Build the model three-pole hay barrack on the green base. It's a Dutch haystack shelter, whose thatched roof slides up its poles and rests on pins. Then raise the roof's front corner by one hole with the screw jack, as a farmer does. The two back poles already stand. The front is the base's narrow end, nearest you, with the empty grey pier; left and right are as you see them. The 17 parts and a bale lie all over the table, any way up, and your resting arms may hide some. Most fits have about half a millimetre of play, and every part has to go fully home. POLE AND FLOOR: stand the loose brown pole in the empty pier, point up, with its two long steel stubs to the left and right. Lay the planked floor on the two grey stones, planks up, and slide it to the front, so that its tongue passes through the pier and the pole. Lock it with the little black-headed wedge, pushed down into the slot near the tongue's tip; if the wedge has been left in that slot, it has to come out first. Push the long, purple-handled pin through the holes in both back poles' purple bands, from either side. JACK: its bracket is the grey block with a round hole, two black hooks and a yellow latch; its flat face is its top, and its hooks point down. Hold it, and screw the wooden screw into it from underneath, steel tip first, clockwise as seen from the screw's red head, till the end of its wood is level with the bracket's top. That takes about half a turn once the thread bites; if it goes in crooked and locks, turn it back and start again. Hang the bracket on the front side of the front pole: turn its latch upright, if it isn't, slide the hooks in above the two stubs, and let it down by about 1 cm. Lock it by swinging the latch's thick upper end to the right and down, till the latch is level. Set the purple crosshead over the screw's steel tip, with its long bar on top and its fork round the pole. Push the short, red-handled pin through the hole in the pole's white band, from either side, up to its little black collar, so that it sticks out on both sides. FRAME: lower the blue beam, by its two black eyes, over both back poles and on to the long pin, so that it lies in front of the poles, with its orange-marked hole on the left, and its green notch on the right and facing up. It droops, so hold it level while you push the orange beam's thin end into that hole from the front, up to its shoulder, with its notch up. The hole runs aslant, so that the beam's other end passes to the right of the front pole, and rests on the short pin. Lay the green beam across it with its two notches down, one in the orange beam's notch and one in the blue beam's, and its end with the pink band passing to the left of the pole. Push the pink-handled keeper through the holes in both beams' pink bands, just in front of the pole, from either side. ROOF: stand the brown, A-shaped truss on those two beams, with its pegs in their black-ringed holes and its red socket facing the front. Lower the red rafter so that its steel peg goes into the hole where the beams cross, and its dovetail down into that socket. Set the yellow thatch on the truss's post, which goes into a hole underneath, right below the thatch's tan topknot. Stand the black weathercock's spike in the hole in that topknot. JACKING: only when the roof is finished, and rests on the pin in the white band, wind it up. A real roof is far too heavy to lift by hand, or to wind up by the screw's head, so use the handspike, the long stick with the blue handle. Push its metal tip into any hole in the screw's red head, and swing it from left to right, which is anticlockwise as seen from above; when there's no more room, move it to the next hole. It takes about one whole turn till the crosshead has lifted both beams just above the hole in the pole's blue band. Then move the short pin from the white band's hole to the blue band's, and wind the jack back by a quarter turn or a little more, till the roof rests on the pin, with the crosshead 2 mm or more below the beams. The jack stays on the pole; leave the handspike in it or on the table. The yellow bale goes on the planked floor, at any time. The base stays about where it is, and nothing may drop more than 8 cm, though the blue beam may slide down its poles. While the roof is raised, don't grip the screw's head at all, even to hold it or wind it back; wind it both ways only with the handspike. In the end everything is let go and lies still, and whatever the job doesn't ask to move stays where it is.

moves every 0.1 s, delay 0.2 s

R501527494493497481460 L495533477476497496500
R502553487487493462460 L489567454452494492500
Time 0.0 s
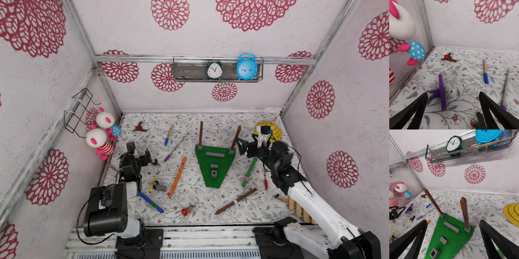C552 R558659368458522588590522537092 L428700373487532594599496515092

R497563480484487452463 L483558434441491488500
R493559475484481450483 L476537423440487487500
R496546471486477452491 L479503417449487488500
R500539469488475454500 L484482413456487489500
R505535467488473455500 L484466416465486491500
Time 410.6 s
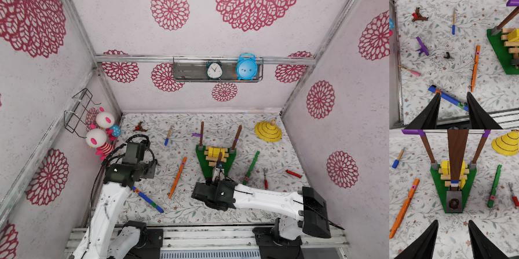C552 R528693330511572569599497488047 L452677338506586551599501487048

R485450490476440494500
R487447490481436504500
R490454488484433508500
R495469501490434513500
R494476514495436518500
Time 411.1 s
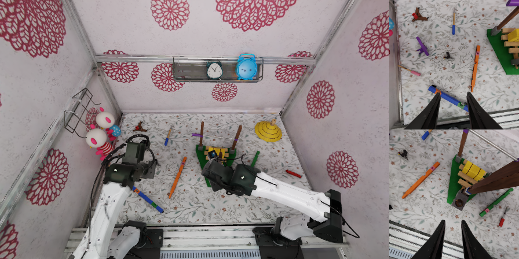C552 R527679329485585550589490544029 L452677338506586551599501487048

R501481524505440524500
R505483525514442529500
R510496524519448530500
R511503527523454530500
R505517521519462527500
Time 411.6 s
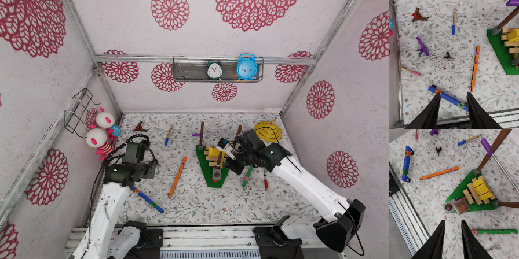C552 R538675341449582526552506585029 L452677338506586551599501487048

R500527517514468523500
R495525508511475519500
R493517503509480518500
R495506499508486515500
R497503499504491513500
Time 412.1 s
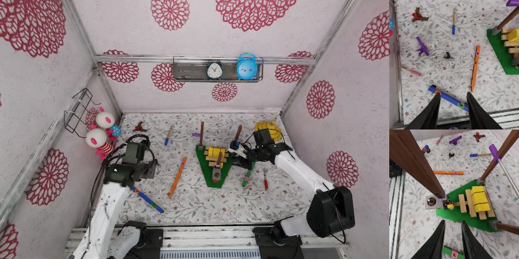C552 R546689350427567514523504597029 L452677338506586551599501487048

R496500497502493510500
R495498496501495509500
R494495496501495509500
R494495496500496509500
R494494496500496508500
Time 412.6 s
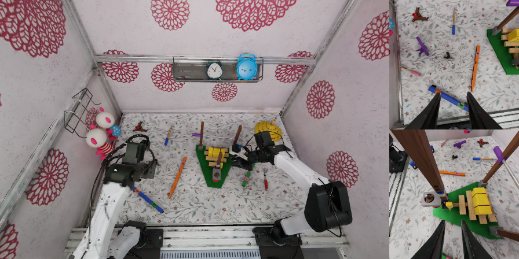C552 R546693350423563512516501599029 L452677338506586551599501487048

R495494496500496508500
R496495496499497507500
R496496496499497506500
R496497497499498504500
R497498498499498503500
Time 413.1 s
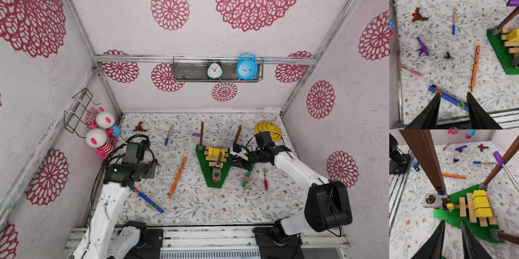C552 R546692350420559511514501599029 L452677338506586551599501487048

hold
hold
hold
hold
hold
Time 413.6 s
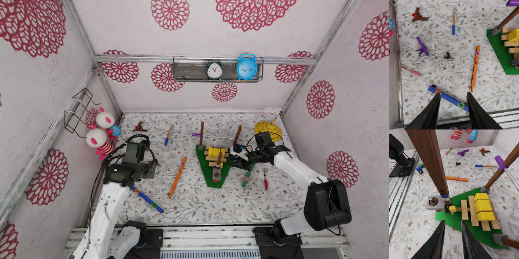C552 R545691349418556509512502599029 L452677338506586551599501487048

R494502503504502499500
R487505506507503499500
R484508506507503499500
R483505507506503499500
R486503509505504499500
R487505508504503499500
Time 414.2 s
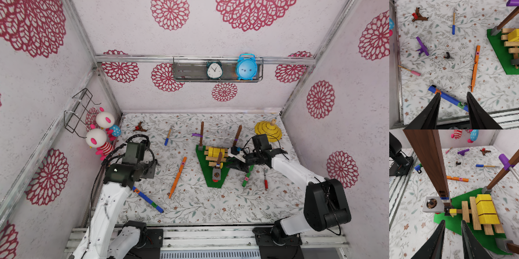C552 R542694349418556510512500599029 L452677338506586551599501487048

R489508503502502498500
R490510500500501498500
R494509500
R496507502500502498500
R498504503500502498500
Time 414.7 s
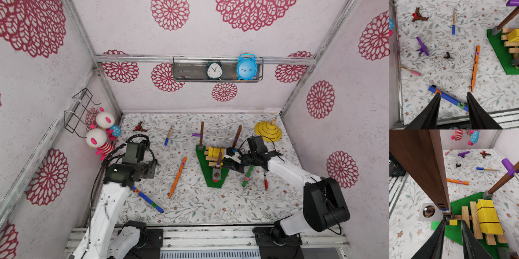C552 R537696349417555511511498599029 L452677338506586551599501487048

R499504503500502497500
R499504502500502497500
R499503502500502497500
R499502502
R500501502
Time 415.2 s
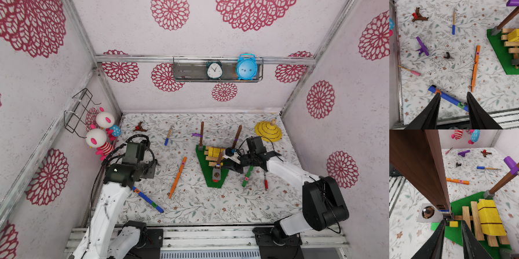C552 R536697349417555511512498599029 L452677338506586551599501487048

R500500502
hold
hold
hold
hold
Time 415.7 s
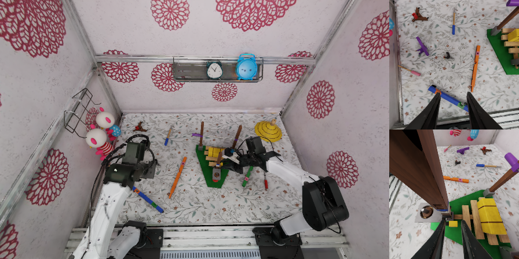C552 R537697349419557512513498599029 L452677338506586551599501487048

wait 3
R499499501501500501495
R499499501501500501495
R500499500501500501495
R500500499500500500495
R500500498499500500495
R501501498499500500495
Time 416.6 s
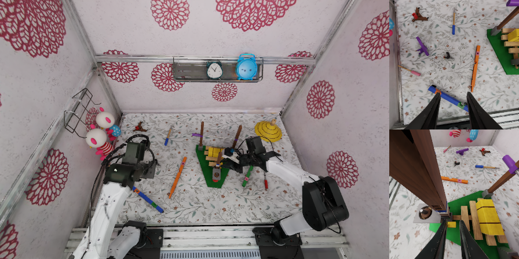C552 R536697350418557513513497599022 L452677338506586551599501487048

R501501498499500500495
R501501498499500500495
R501501498499500500495
R501501498499500500495
R501501498499500500495
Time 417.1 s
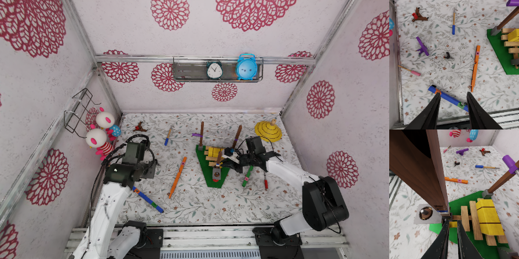C552 R536697350418557513513497599014 L452677338506586551599501487048

R501501498499500500495
R501501498499500500509
hold
hold
hold
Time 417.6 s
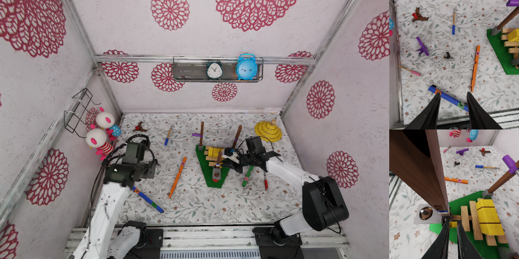C552 R536697350418557513513497599014 L452677338506586551599501487048

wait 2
R500490501505497512500
R500479503510494524500
R504478504512493529500
R507477505513493529500
R509477507514494528500
R510476509516494527500
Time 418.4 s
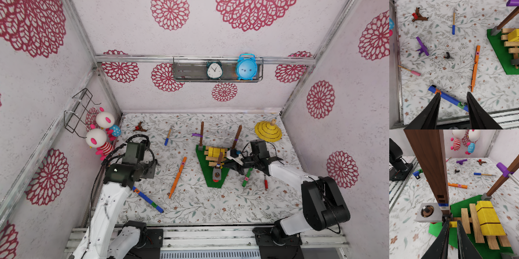C552 R538697349410542513513496599014 L452677338506586551599501487048

R512479507516495525500
R513482505516496523500
R512490502513497519500
R511498499509498516500
R510509498504500511500
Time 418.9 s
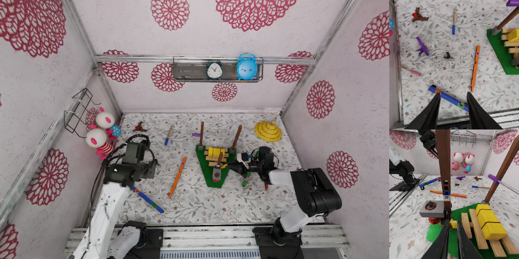C552 R542698349402514512512497599014 L452677338506586551599501487048

R508519499498501507500
R505514499498501504500
R502507499
hold
hold
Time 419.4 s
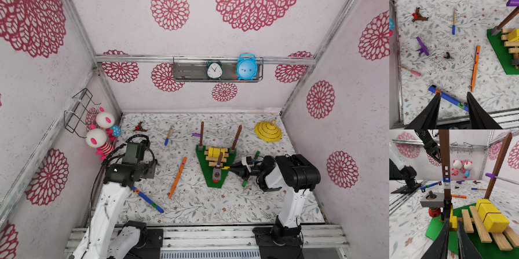C552 R545704348401503512512500599014 L452677338506586551599501487048

R500499501502500500514
R500499501503500500513
R500500501502500500507
R500500502
R500500503
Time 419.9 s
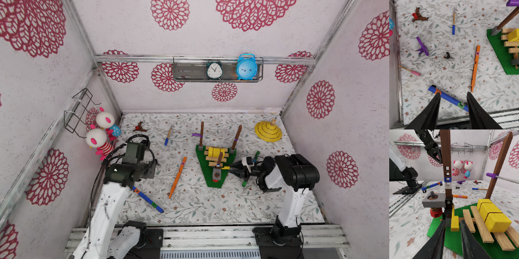C552 R545703348401502512512500599027 L452677338506586551599501487048

R500500503
R509503498500499500500
R518505493499497500500
R523505494
R524504494498499500500
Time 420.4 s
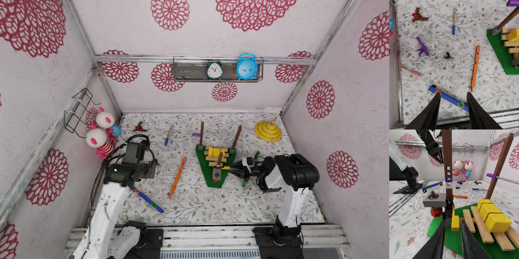C552 R546704347401502511511499599027 L452677338506586551599501487048

R517499496500500500500
R514493499502501500500
R508491499
R504493499
R501496498
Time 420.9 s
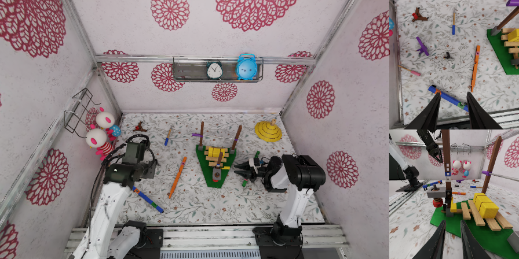C552 R554705348401502513513500599027 L452677338506586551599501487048

R501496498
R501496499
R501496499
R501496499
R501498499
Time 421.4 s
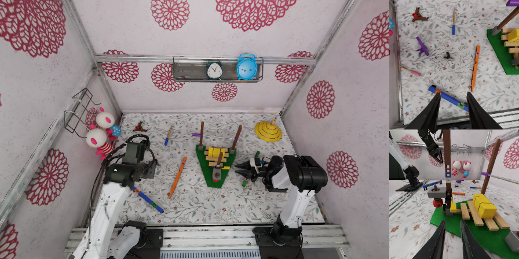C552 R555704347401502513513499599027 L452677338506586551599501487048

hold
hold
hold
hold
hold
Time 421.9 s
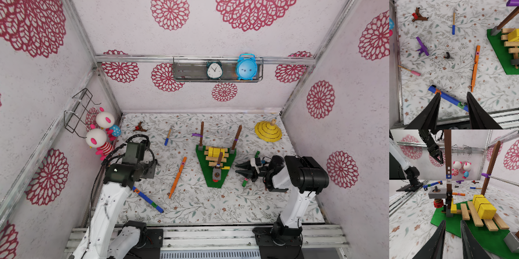C552 R555703347401502512512498599027 L452677338506586551599501487048

R500499505477506501472
R500499509455512503472
R500494509445515504491
R499493507443517504500
R499496503444517504500
R498498501445517505500
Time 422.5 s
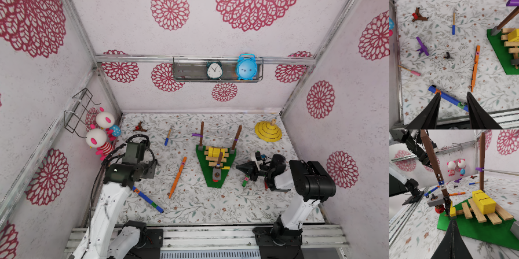C552 R555699348402505520520529594000 L452677338506586551599501487048

R498504498448515505500
R499507497451515505500
R499507496459513504500
R499506495467511503500
R499506497475508502500
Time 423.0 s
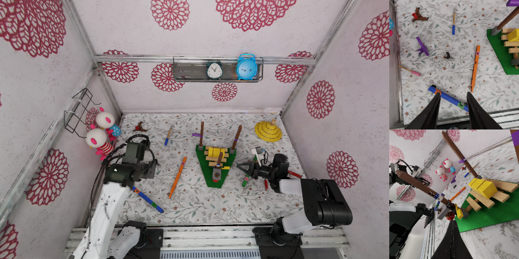C552 R555694347406514531531575559000 L452677338506586551599501487048

R499506498480507502500
R498504499487505501500
R498501499493503501500
R498500500497502500500
R498500501
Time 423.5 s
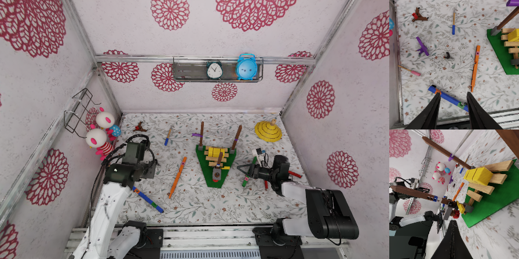C552 R555695346408520534532588535000 L452677338506586551599501487048

R498501502
R498500502
R498500502
R498500502
R498500502
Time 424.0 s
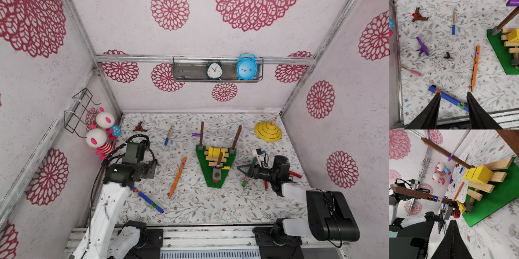C552 R555694346408520534532589533000 L452677338506586551599501487048

R499500502
hold
hold
hold
hold
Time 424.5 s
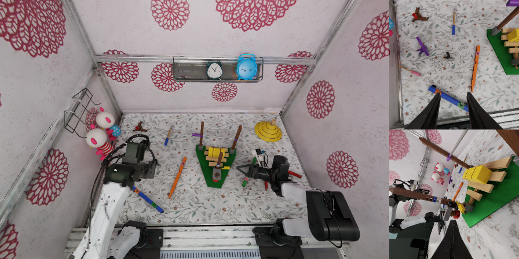C552 R554695346409521535533589532000 L452677338506586551599501487048

hold
hold
hold
hold
R491499508501501501500
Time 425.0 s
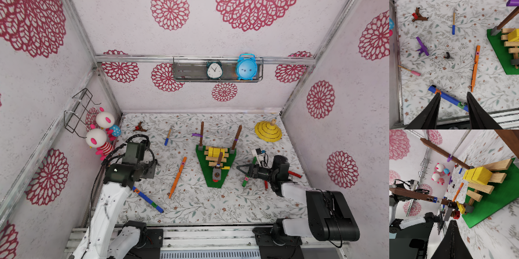C552 R554694346409521535533588533000 L452677338506586551599501487048

R483498517502504501500
R477501517501503501500
R478501515501502501500
R483500511503500501500
R486498509505498501500
R494499508505499501500
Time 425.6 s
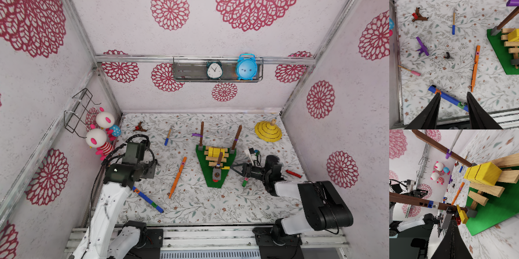C552 R546697348408521533532589532000 L452677338506586551599501487048

R499501508505500501500
R503504507504501500500
R505507506
R506510504500502500500
R507514503498502500500
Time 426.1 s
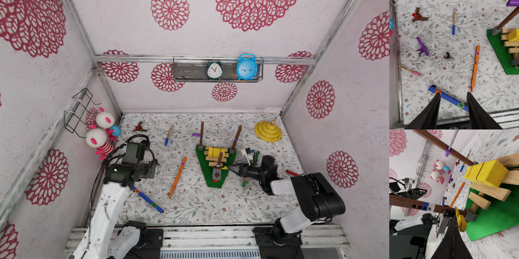C552 R544699349407520532531589535000 L452677338506586551599501487048

R507511502
R506507502
R505503501
R504503500
R504503500
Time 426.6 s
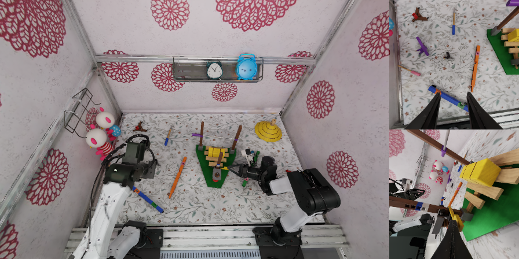C552 R545702349408520533531589534000 L452677338506586551599501487048

R504503500
R503503500
R502503499
R501503499
R501503499
R500503499
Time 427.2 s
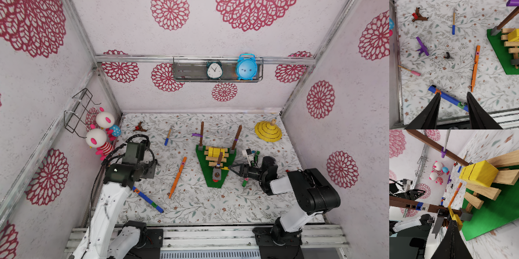C552 R546702350408520533531589534000 L452677338506586551599501487048

R500503499
R500502499
R500502499
R500502500
R500502500
R500502500
R500502500
R502499492497498499500
R503496484495495498500
R512493484496496499500
R519489487499498500500
R520487492
R515485493504498501500
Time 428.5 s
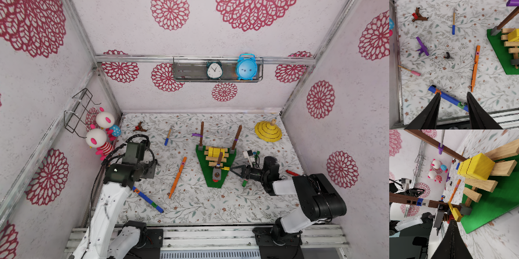C552 R549703347408524532533590529000 L452677338506586551599501487048

R509484496506498501500
R506482500508498502500
R503484501508498502500
R500485500507497502500
R498485500507497502500
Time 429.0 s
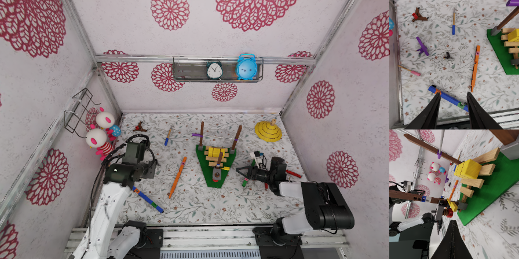C552 R555702346410525535535590526000 L452677338506586551599501487048

R498485500507497501500
R498485500507497501500
R498485500507497501500
R498487501506497501500
R499491502504498501500
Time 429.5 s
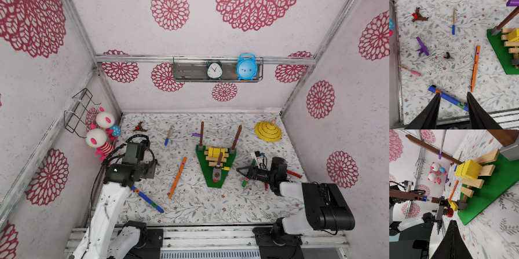C552 R555701346409524535534590528000 L452677338506586551599501487048

R499493503503499501500
R500494503
R500496503
R500497503
R500498502
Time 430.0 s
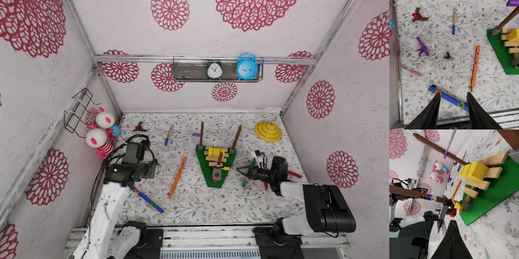C552 R555699346408522533532589532000 L452677338506586551599501487048

hold
hold
hold
hold
R515522510491511481500 L491501529506491499486
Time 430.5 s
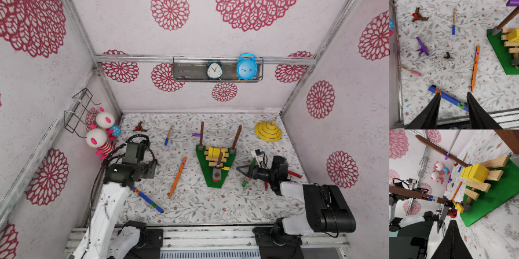C552 R555698346408521534532589533000 L452677338506586551599501487048

R530544520483522462500 L481501558512482498486
R540534519485524449500 L469517575512475498492
R545526507486520444500 L459529578510472498500
R550511484486512442500 L453540567507472499500
R556500469486508441500 L450546559505472499500
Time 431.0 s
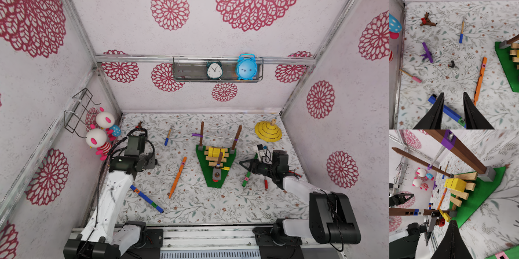C552 R561699356425546548561577521000 L447682352500584554600500501035

R557488456487504444500 L452550543502475500500
R555478449488501447500 L454551531500478500500
R547475451490499456500 L465539518500483501500
R540475455492499464500 L473528512501487501500
R531488462492499473500 L483517507501492501500
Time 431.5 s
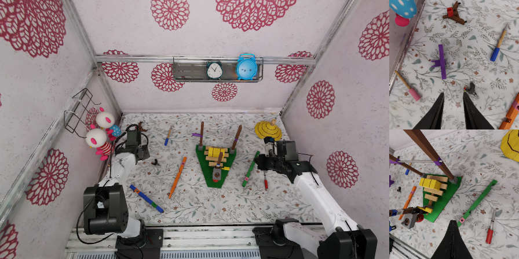C552 R576686352470578555595528513000 L430703369484586549595499531035

R524497469492499479500 L486515503500494501500
R516502478493499486500 L490513499499496501500
R511501485495499490500 L492511497498496501500
R507500490497499493500 L493509497498497501500
R505500493497499494500 L493509497498497501500
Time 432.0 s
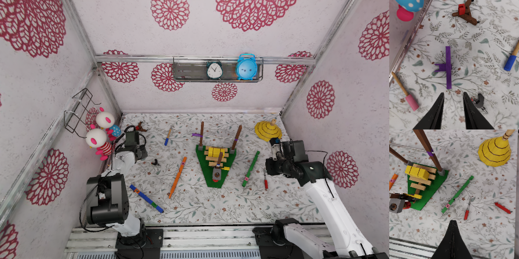C552 R584678342489584553599505514000 L425708371481585549593499538035

R504502494497499495500 L493508497498497501500
R504503495497500495500 L493508497498497501500
R504504496497500496500 L495507497
R504504496497500496500 L497505497
R503503497498500497500 L499503498
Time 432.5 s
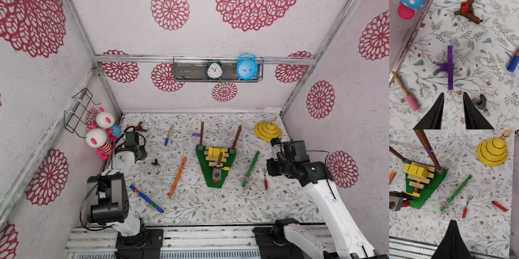C552 R585677341491585552599502514000 L424709371480586548592500539035

R502503498498499498500
R501502499
hold
hold
hold
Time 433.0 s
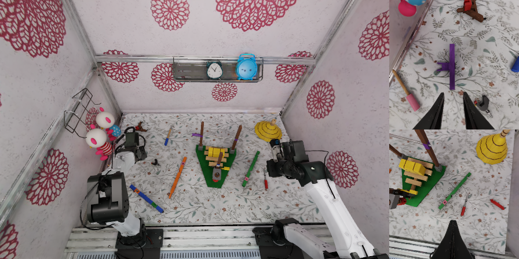C552 R586678340493586550599500515000 L424710370479586547592501540035

hold
L497508509503501500500
L495515519505502500500
L494521520504502500500
L495520518503502500500
L498514514503503499500
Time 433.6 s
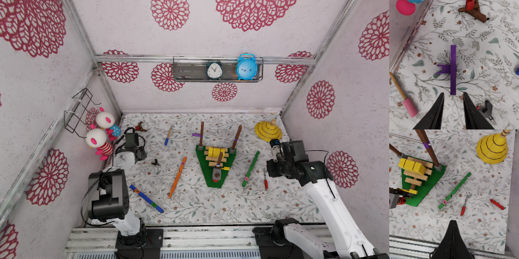C552 R586678340493586550599499515000 L422714372478585547591500541035

L499510512502503499500
L500509508
L502508506499503499500
L503504505
L503501504
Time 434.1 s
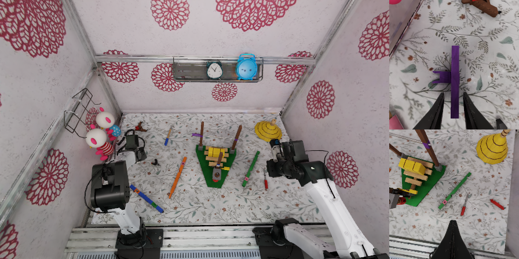C552 R586678340493586550599499515000 L420721375478586547591500542035

L503497505
L503495506502503500500
L503496505502503500500
L503496505502503500500
L503496504
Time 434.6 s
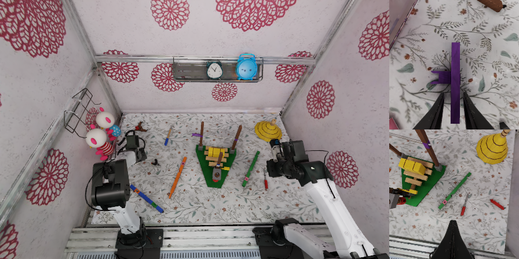C552 R586678340493586550599499515000 L420723375479586546591500542035

L502497503
L502497503
L501497503
L501497502
L500497502
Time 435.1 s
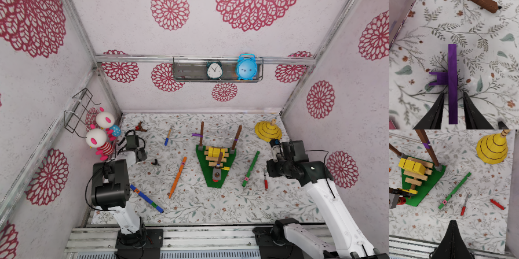C552 R586678340493586550599499515000 L421723376480586547592500540035

L500497502
L500497502
L500497502
L499497502
L499498501
hold
L500499500500500500465
L500499500500499500465
L500499500500500500487
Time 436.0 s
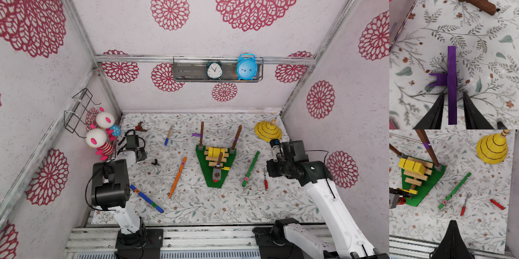C552 R586678340493586550599499515000 L421722376480586548592500540024

L500499500500500500489
L500499499500499500489
L500499500500499500489
hold
hold
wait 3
